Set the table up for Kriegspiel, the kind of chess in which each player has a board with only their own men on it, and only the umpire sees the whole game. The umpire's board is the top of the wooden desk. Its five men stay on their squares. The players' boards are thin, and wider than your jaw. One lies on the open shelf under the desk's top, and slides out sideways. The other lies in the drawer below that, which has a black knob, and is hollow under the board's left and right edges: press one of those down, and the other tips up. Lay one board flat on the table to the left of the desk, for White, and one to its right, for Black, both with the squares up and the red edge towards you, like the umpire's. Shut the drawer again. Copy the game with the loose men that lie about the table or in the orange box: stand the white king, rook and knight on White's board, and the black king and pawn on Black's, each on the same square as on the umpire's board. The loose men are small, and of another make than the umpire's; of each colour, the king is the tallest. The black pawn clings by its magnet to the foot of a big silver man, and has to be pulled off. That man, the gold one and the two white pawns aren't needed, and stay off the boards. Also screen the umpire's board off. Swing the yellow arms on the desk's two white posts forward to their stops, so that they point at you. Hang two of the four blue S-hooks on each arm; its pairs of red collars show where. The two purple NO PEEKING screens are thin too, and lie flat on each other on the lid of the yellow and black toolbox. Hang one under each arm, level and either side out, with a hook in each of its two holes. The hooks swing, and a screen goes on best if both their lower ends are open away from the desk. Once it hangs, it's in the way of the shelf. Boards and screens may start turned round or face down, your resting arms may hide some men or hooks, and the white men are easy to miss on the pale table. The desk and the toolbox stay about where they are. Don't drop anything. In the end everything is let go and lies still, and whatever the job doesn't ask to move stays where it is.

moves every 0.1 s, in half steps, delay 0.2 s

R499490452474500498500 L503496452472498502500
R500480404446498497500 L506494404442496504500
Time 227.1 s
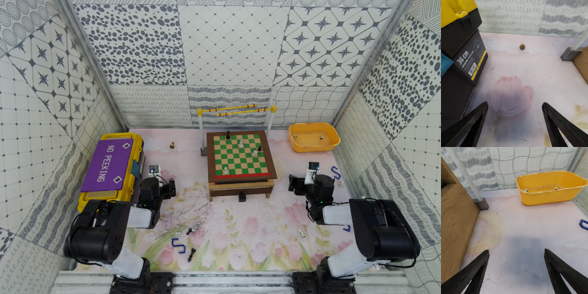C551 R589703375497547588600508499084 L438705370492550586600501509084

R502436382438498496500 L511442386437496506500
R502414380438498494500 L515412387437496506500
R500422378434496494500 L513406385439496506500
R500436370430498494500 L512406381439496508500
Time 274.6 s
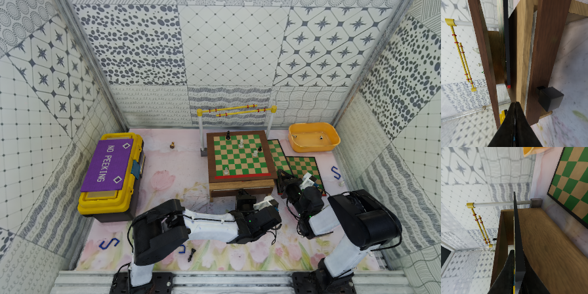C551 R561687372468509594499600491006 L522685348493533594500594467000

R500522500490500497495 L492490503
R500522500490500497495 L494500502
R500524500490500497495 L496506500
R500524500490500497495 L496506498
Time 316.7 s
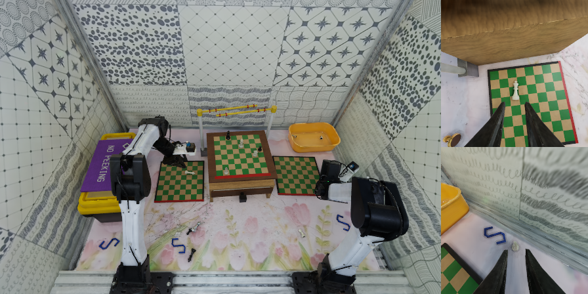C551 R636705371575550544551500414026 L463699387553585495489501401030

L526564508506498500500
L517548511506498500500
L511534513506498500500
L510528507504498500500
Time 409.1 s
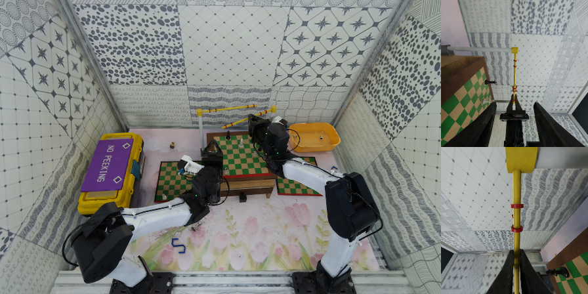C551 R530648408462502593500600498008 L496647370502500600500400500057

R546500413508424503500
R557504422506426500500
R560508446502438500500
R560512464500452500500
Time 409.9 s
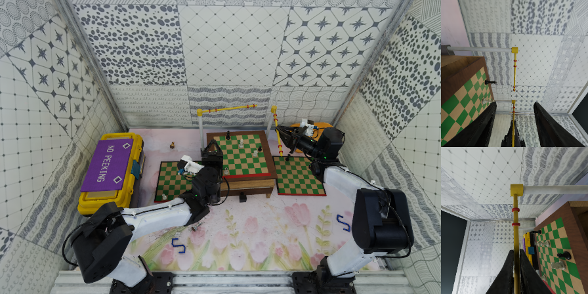C551 R554648394424500565500600499008 L496647370502500600500400500057

R526504506502490500500
R518504505
R514504505 L522504535494500506500
R514504505 L542506571487502509500
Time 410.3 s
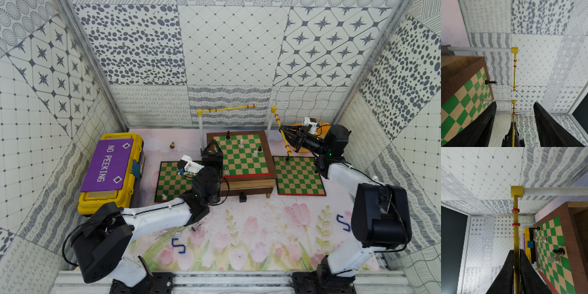C551 R557648394419500559500600499008 L496647370502500600500400500057

R514504505 L557502616490502505500
R514504505 L555506640494506502500
R514504505 L543520639498506500500
R512502505 L536526625500506500500
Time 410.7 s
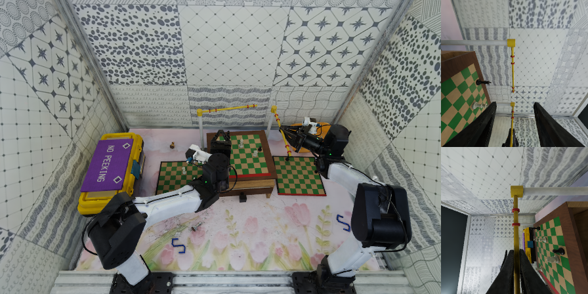C551 R557648394419500558500600499008 L503644382502501600502400501057

R512502505 L528530598500506498500
R512502505 L521526582502506498500
R512502505 L511522573500506500500
R512502505 L503520574498504500500
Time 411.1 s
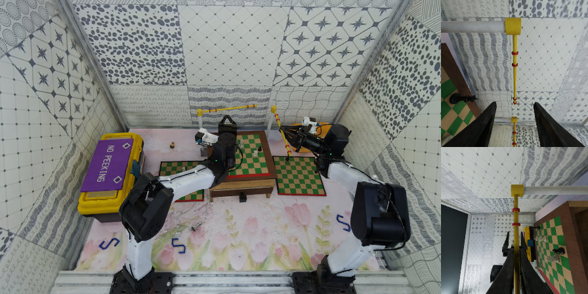C551 R557648394418500557499600500008 L508647402502501600502400501057

R512502505 L499514574
R512504505 L499514572
R512502505 L498506564498502498500
R512502505 L496500558500502498500
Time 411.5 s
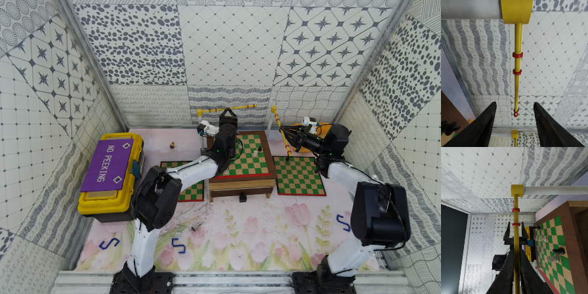C551 R557648394418500557499600500008 L509647414502500600502400500057

R512504505 L498502538
R512502505 L499510522
R512502505 L499518510
R512502505 L501520508
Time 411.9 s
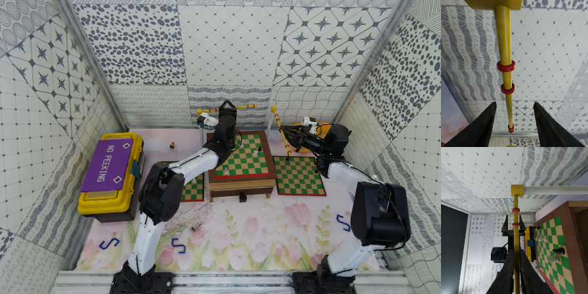C551 R557648394418500557499600500008 L508645421501499600501400499058

R512502505 L501520508
R512502505 L499518508
R512502505 L500516506
R512504505 L498510504
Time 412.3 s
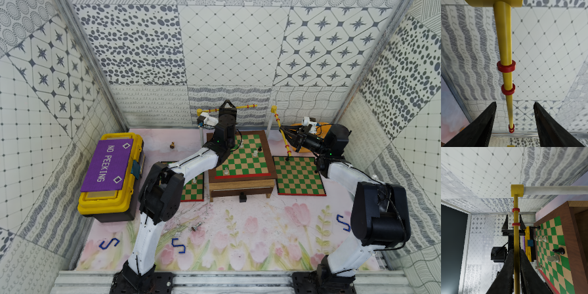C551 R557648394418500557499600500008 L509645422502499600502400499058

R512502505 L498504502
R512502505
R512502505
R512504505
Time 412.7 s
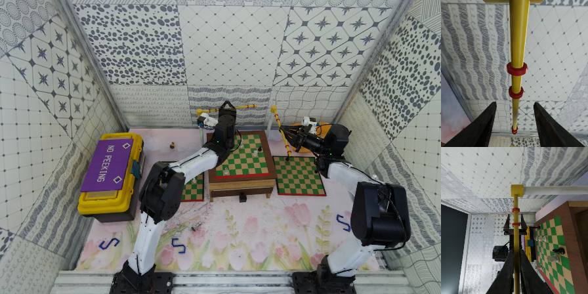C551 R557648394418500557499600500008 L508647422502500600501400500058

R512502505
R512502505500504500518 L500502500500500500460
R512502505500504500518 L500500500500500500460
R506502504502502500512 L500502500500500500468
R486500501 L500500500500500500488
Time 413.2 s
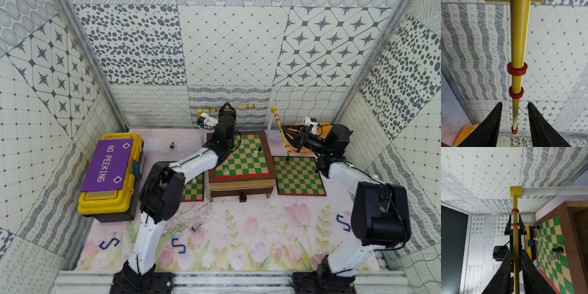C551 R560648394418500558499600498019 L509647422503500600501400500029

R497494482506494498500
R514488463508492499500
R535490460508496499500 L515476457508524497500
R544492463506502498500 L530448414514548493500
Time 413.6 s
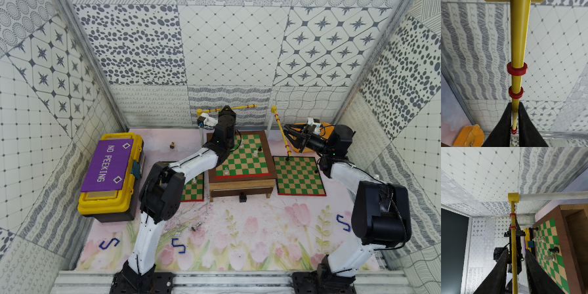C551 R561649394418500558498600497025 L509647422503500600501400500008

R530480472508502497500 L522452377512566495500
R509474479510500497500 L505456362508566495500
R497474482510498497500 L487466363506570496500
R495478484510498497500 L475474364504570500500
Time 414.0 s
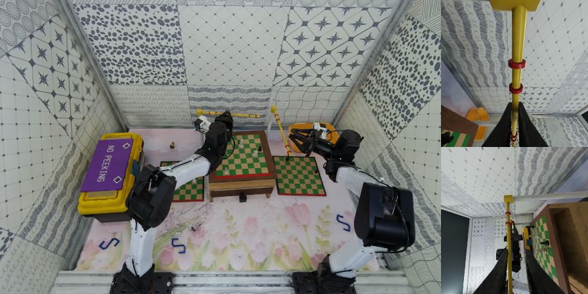C551 R568652391419501559498600495025 L509647412524498597500400498008

R495478486510498497500 L456482379504570500500
R495478486510498497500 L441490390502568500500
R497480488508498497500 L437496418502558500500
R499488492506500498500 L440500436500548502500
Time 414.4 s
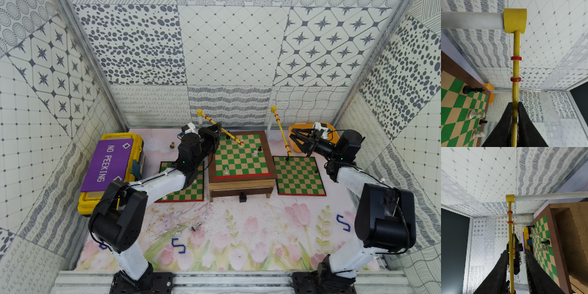C551 R568650390419501559498600496025 L499647395551499586500400499008

R498498496 L451500455500536502500
L454502467500528502500
L453502479500516504500
L449502489500506504500
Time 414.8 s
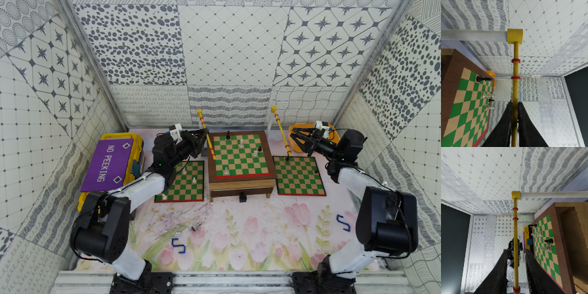C551 R567648389419500558499600499025 L488647389568499573499400499008

L462500492
L472500494
L478500495500494504500
L480502495500494504500
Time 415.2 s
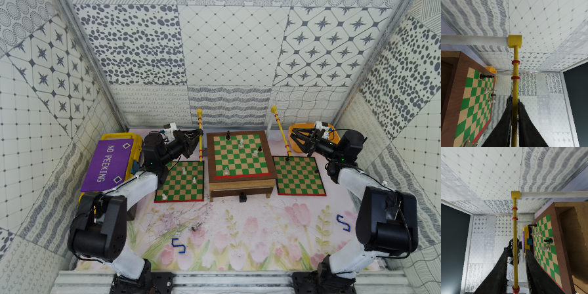C551 R567648389419499558499600500025 L484647388573498568499400499008

L480500495500494504500
L478500495500494504500
L480502495500494504500
L480502495500494504500
L480502495500494504500
L480502495500494504500
L480500495500494504500
L480500495500494504500
L480502495500494504500
L480500495500494504518
L480502495500494504518
L484498495500496502511
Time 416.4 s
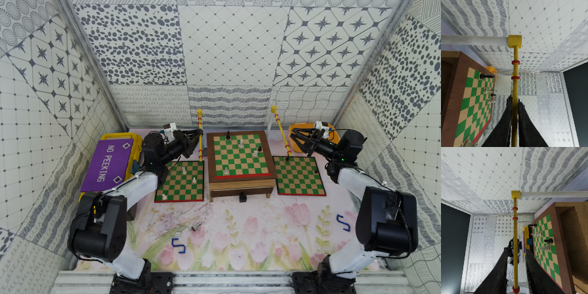C551 R567648389419499558499600500025 L483647388573499568499400499011

L502486494
L508482495
L508486497
L504490500
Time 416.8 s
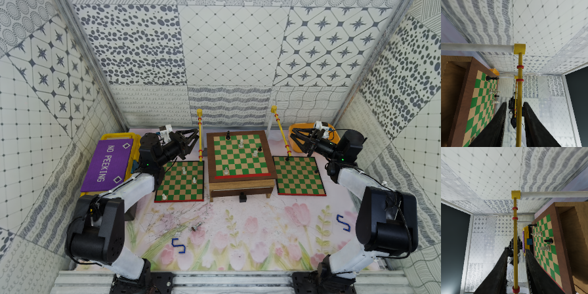C551 R567648389419499558499600500025 L480648388571501570501400501025

L504492500
L491488479504502500500
L476484460504504498500
L465492456504502500500
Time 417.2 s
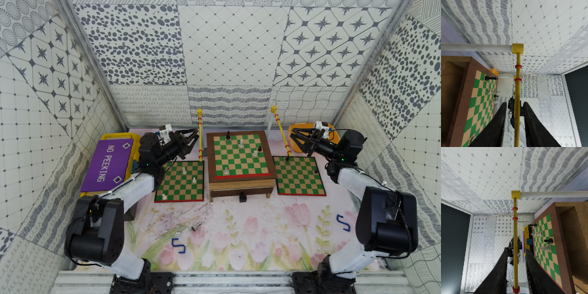C551 R567648389419499558499600500025 L479648387571501570501400501025

L460502463500500500500
L473512482
L489514491
L498512496
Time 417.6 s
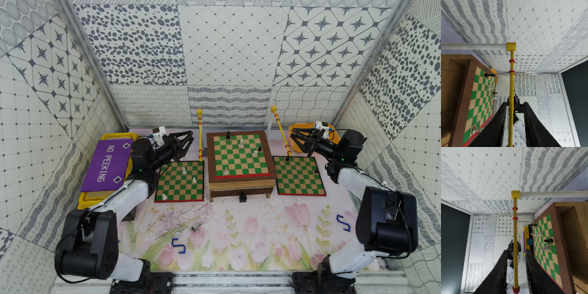C551 R567648389419499558499600500025 L475645382570499572500400498025

L500510496
L500510496
L498510496
L498510498
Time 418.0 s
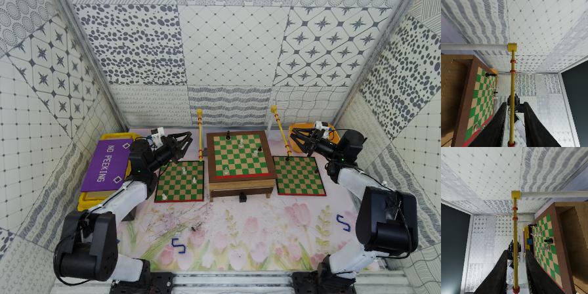C551 R567648389419499558499600500025 L474645381570499571500400498025

L498510498
L500508500
L502506500
hold
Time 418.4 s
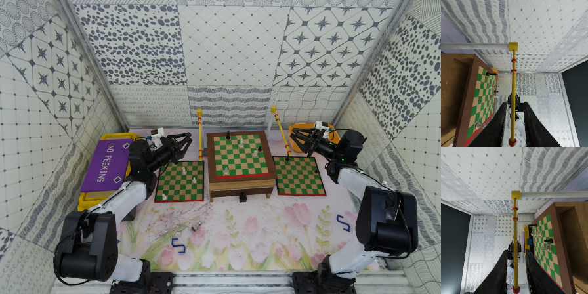C551 R567648389419499558499600500025 L474646381571499570500400499025

L500504502
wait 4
R527534482472516496491
R553568461444534492491
R579594431425548489495
R596602410419556485500
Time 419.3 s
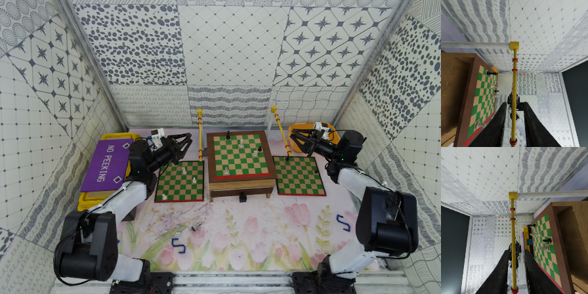C551 R568651388420503560499600493020 L474646381571500570500400499025

R603612400415556482500
R601626396411554482500
R597626390409552482500
R596620384409552482500
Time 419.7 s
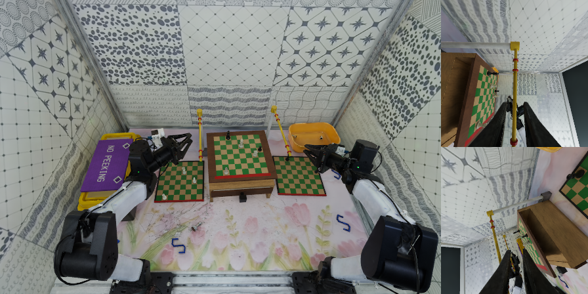C551 R583661377441532574498591459017 L474647381571500570500400500025

R596600380411550480500
R598580380415548479500
R602564382419546477500
R602564380417544477500
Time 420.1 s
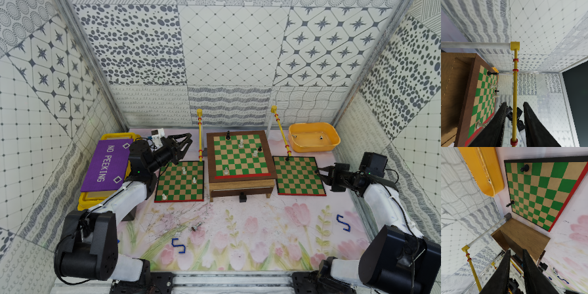C551 R598679363465567565488566426017 L474647381571500570500400500025

R598570380415544479500
R594572380413544480500
R587568393417544483500
R584560407423546483500
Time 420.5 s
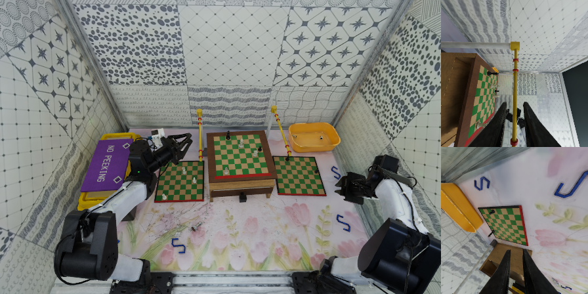C551 R614688349487590541474537411017 L474647381571500570500400500025

R556550433441536488500
R529542452454526495500
R510538465472516498500
R504540474482510499500
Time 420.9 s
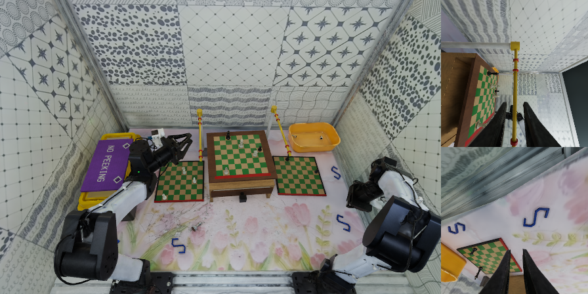C551 R626698340499599511459509409017 L474647381571500570500400500025

R501526480490506499500
R497518480490504499500
R495510480492504501500
R493506480492504501500
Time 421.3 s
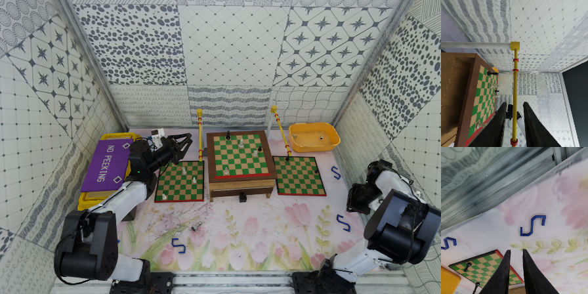C551 R628703339501600505455505411017 L474647381571500570500400500025

R491506477490504503500
R490506475490502503500
R489504477490502503500
R491504479492502503500
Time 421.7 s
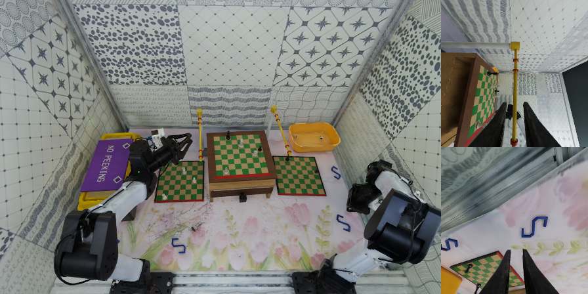C551 R628704339502600505455505411017 L474647381571500570500400500025

R495500488
R496500494
hold
hold
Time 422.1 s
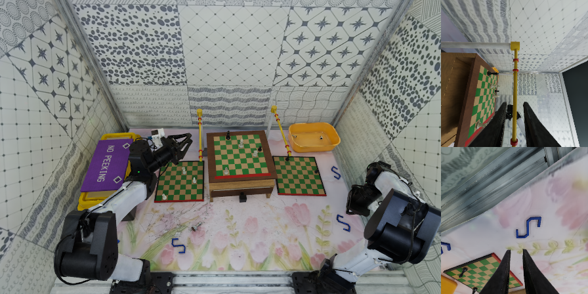C551 R627704337501600501454501411017 L474647381571500570500400500025

hold
hold
R505524510504500498500
R513550519508500495500
R509566517506500496500
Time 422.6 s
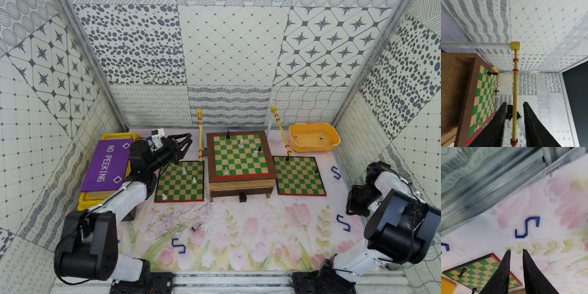C551 R627705336501600500454501411017 L474647381571500570500400500025

R507570514
R507552514506498496500
R507536514506498496500
R507524514
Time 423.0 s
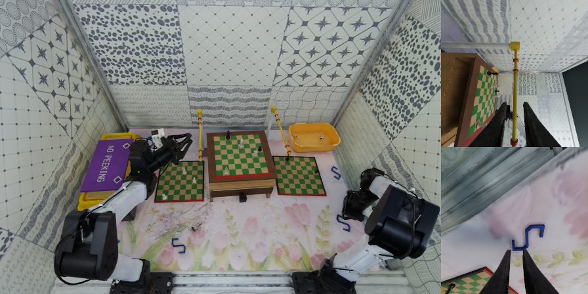C551 R626714335500600499453499412017 L474647381571500570500400500025

R503522510502498498500
R502516506
R501512508
R503506508
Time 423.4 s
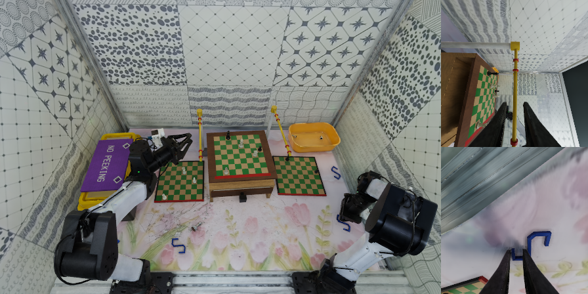C551 R626718335500600500453500411017 L474647381571500570500400500025

R503504508
R502504506
R502504506
R502504506
R502504506
R502504506
R502504506
R502504506
R502504506
R502504506
R502504506
R502504506502500500483
R502504506502500500483
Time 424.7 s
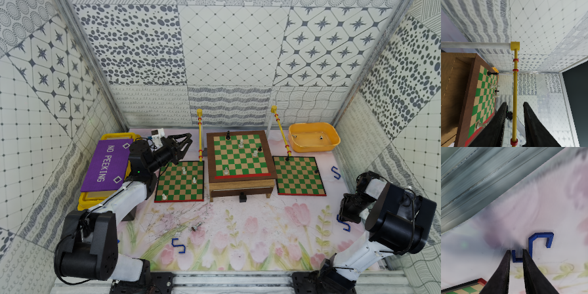C551 R626719335501600500454500411017 L474647381571500570500400500025

R500504502500500500495
R500504502
R500504502
hold
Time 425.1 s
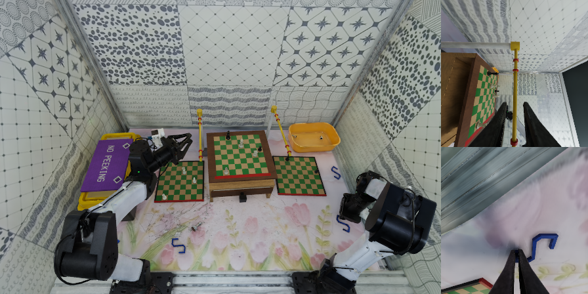C551 R626719336501600500454501411004 L474647381571500570500400500025

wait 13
R488464495502498506496 L497472478515496515500
R477426488505496510496 L495444458528492530500
R452376499523490514496 L518414435545490541500
R435332516545484513496 L543398423557488548500
R416316523555480512496 L583422425555492548500
R402324522555476514496 L598448436549490547500
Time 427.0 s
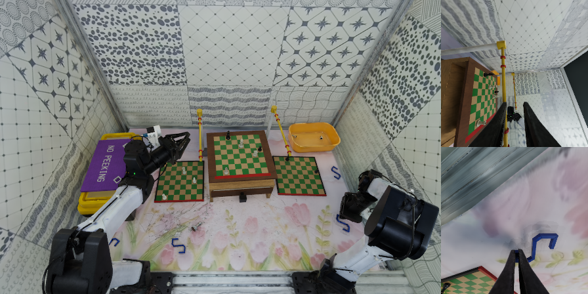C551 R623711335498600504455503411004 L475638374569498572512402485025

R393340517549474515496 L608462443547490547500
R391346513549476517496 L610458443549488545500
R393342515551476515496 L610452439553490544500
R395336519555478516496 L610450439553490542500
